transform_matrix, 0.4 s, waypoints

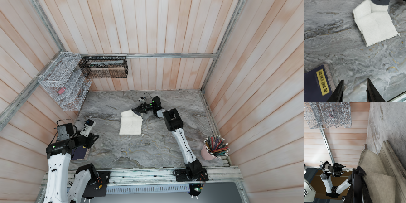R 465 60 73, -24 97 3, -1 3 -100, 12. L 197 288 179, 58 -27 -77, -43 -90 0, 37. Camera -128 -61 900, 63 -1 -77, -3 -100 -1
right matrix: 0.971 -0.008 -0.240 0.465 0.240 0.028 0.970 0.060 -0.001 -1.000 0.029 0.073; gripper: 0.012
left matrix: 0.693 -0.432 0.577 0.197 -0.333 -0.902 -0.274 0.288 0.639 -0.002 -0.769 0.179; gripper: 0.037

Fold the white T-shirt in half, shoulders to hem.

right gripper: 0.038
left gripper: 0.038
